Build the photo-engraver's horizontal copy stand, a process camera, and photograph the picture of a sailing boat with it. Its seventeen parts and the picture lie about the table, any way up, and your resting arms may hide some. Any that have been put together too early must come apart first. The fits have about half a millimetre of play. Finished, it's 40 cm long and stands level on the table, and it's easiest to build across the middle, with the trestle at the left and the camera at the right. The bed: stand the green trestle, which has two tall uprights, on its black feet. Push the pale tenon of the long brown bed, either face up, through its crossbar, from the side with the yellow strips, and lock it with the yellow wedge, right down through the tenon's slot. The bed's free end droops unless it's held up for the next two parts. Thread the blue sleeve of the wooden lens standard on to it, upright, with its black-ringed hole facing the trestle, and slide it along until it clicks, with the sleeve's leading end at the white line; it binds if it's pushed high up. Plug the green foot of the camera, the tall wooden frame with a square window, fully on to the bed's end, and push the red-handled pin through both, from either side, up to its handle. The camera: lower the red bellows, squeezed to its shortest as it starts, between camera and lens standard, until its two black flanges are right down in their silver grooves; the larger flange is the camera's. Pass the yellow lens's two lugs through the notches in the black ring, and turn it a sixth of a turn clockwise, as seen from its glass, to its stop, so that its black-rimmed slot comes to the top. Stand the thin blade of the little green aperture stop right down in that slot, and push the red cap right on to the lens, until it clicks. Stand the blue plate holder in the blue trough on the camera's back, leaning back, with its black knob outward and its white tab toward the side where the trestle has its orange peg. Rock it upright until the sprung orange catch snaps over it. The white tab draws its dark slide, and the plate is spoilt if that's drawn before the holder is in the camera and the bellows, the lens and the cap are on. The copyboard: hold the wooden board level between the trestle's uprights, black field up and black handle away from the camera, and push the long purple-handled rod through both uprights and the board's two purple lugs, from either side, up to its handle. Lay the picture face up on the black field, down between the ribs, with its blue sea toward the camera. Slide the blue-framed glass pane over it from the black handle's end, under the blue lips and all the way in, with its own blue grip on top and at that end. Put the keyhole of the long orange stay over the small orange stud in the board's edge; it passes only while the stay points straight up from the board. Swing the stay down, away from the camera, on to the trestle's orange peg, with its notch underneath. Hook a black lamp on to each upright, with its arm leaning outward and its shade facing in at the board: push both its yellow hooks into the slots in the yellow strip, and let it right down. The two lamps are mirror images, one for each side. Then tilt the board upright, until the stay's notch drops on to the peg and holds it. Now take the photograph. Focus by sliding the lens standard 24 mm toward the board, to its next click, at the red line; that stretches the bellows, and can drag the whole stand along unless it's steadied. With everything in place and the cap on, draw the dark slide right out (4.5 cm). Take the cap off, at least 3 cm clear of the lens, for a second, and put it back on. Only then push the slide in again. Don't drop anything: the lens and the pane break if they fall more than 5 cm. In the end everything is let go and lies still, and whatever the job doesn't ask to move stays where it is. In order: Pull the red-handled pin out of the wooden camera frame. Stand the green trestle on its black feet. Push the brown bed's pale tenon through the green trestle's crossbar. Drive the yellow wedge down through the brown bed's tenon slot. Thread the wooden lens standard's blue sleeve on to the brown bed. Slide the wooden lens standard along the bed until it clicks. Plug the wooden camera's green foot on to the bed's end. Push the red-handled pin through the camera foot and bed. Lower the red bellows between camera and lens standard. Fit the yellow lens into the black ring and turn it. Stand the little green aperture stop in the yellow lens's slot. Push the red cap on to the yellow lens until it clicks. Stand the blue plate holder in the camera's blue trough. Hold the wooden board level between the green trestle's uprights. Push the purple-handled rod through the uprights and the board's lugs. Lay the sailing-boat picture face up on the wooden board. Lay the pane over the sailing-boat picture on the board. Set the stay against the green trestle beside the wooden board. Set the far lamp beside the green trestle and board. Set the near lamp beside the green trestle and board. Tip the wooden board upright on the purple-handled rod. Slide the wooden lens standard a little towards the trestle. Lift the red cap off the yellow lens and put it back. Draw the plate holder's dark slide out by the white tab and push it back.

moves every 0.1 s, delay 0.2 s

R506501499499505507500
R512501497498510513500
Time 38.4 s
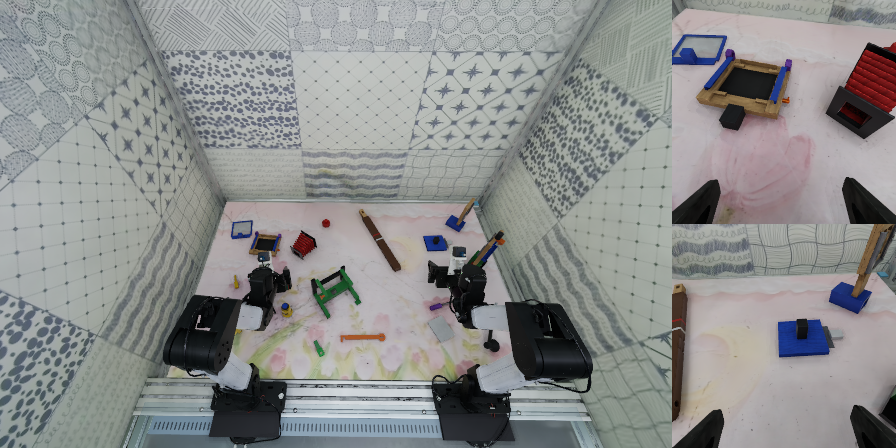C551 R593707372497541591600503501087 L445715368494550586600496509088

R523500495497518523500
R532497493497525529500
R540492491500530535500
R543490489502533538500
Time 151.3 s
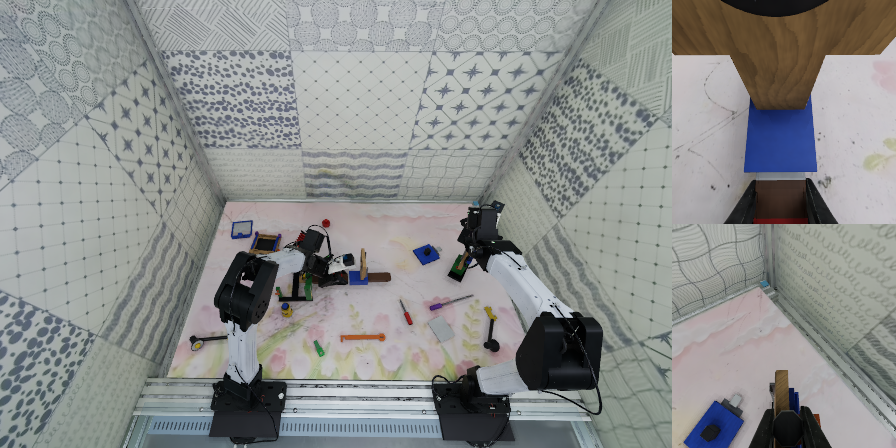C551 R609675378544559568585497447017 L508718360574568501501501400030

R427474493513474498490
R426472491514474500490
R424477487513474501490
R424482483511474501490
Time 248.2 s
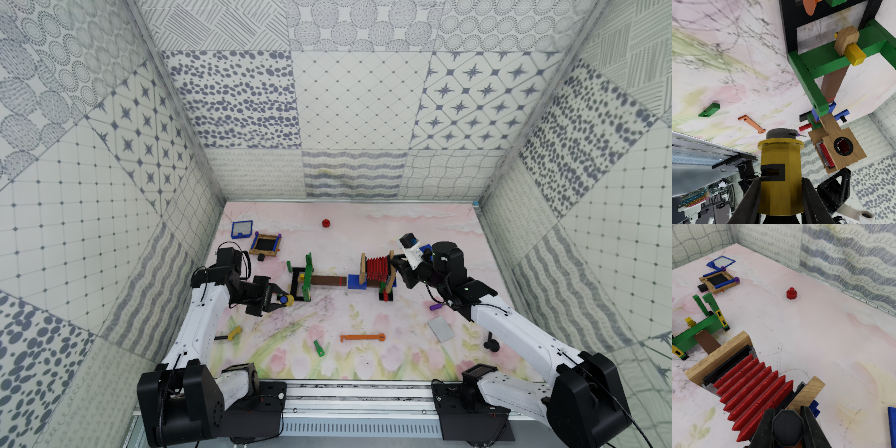C551 R544679358442549565575500566017 L465687330567572516526457586027

R500502499 L522491534543538500490
R500502499 L523491535545538499490
R500502499 L525491534546538499490
R500502499 L525490535546538498490
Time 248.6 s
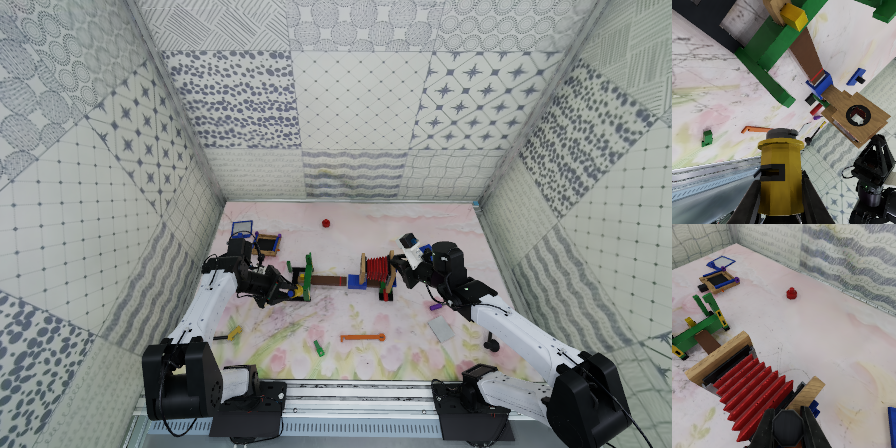C551 R544679358442549565575500566017 L471687336572569512553435554027

R500502499 L527491535547537498490
R500502499 L528492534547537497490
R499502499 L530493531548537496490
R499502499 L531493531548537495490
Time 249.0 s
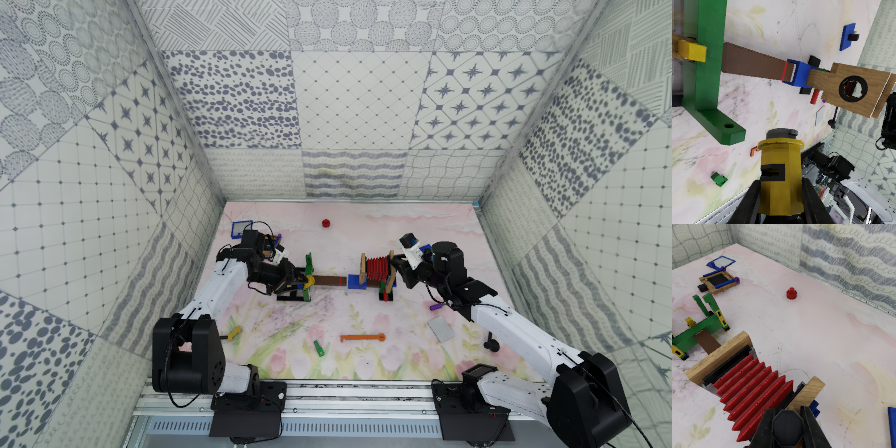C551 R544679358442549565575500566017 L478688343576565509564424507027

R500502499 L532493530548536494490
L533493529549536493490
R500502499 L535494527549535492490
R500502499 L536494526549535491490
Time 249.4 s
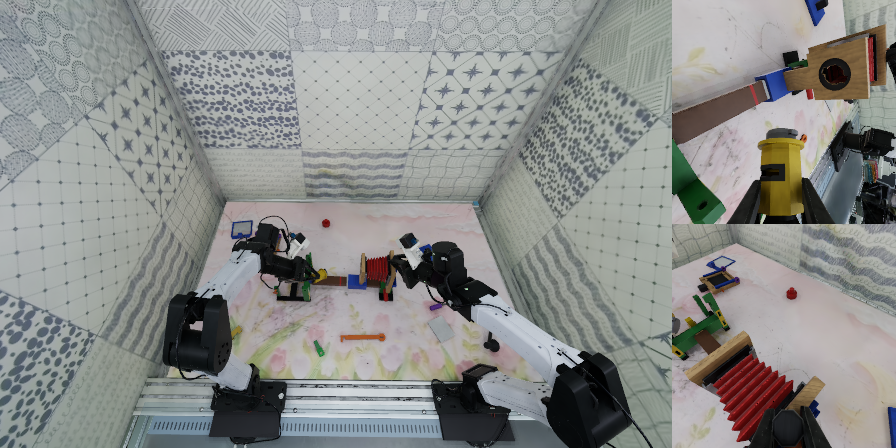C551 R544679358442549565575500566017 L487690349580560504556429458027

R500502499 L540495524549534491490
L542495523548533490490
R500502499 L539495519542529490490
R500502499 L535495517536525490490
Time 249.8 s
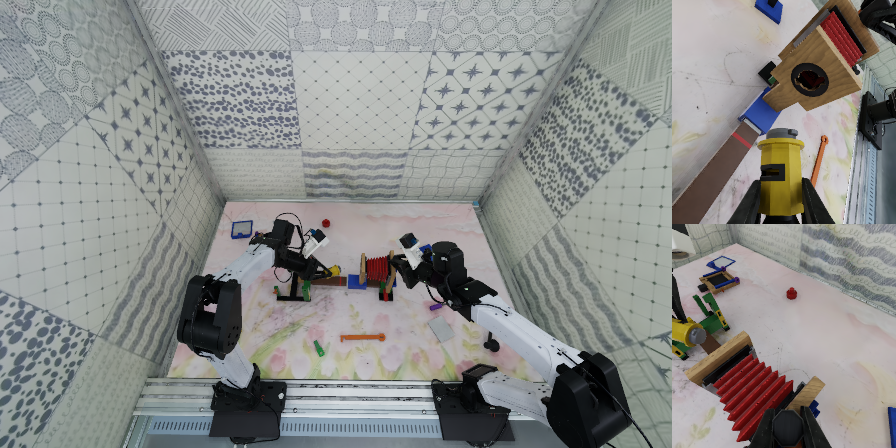C551 R544679358442549565575500566017 L497693353583556499533450420027

R500502499 L528494512526517491490
R500502499 L524493508518511492490
R500502499 L517491507512507493490
R500502499 L512492507509505493490
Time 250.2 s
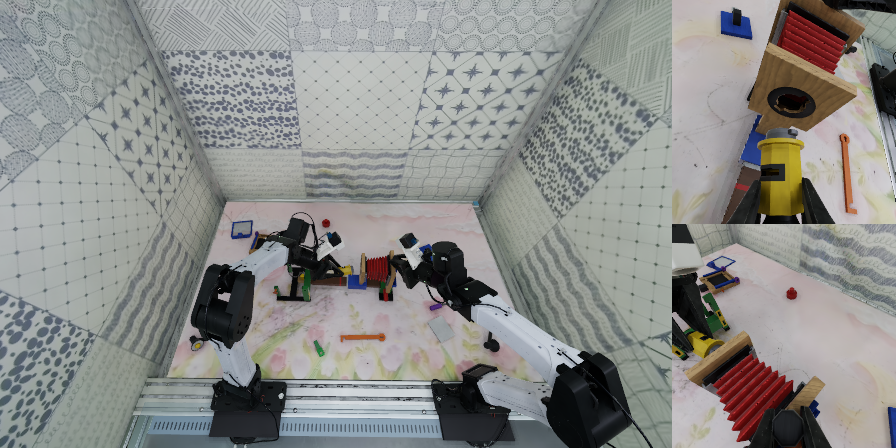C551 R544679358442549565575500566017 L505695355585553496515468406027

R500502499 L508493507507504494490
R501502499 L507493507507503494490
R501502499 L506492507506503494490
R501502499 L506492507506503494490
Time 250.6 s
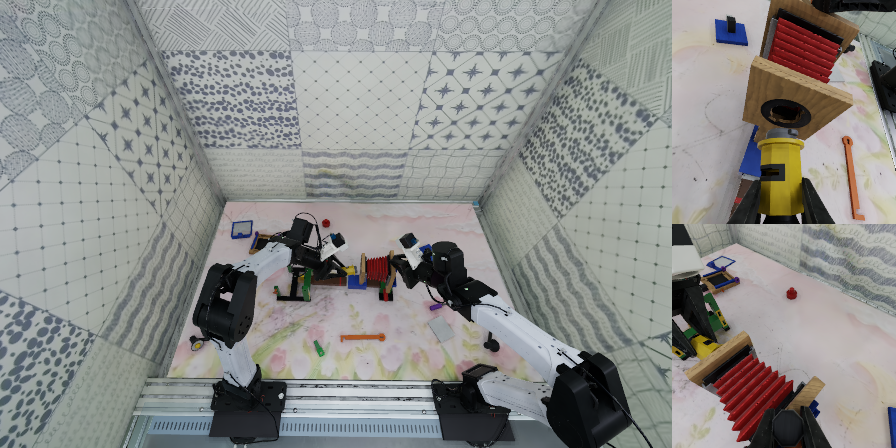C551 R544679358442549565575500566017 L507695355585553496513471405027

R500502499 L505494505505503495490
R500502499 L504495504504502497490
R500502499 L502496503503501498490
R500502499 L501497501
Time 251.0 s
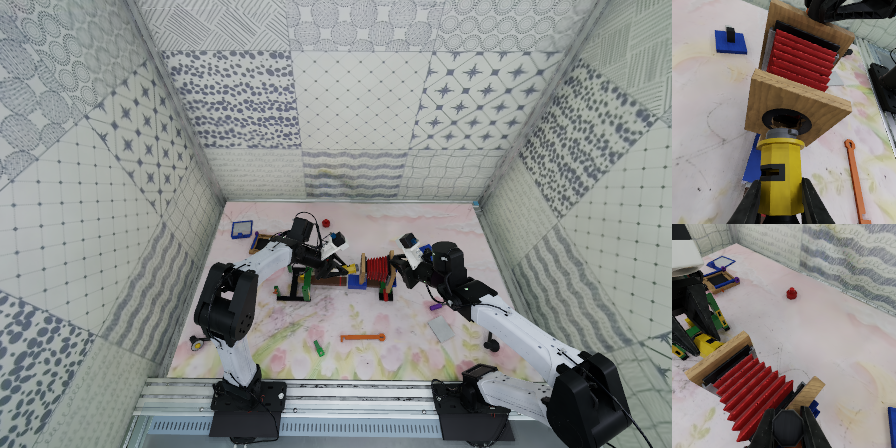C551 R544679358442549565575500566017 L508694356587549496510474404027

hold
hold
hold
hold
